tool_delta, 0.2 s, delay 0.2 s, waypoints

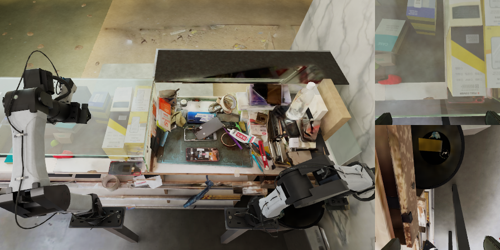R 542 851 245, 4 99 10, 3 10 -99, 82. L -395 616 456, 1 88 47, 100 -1 -2, 92. Camera 938, 1 83 56, 100 -1 0

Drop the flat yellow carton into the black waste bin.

R482501454504506499510 L500500500500501499501
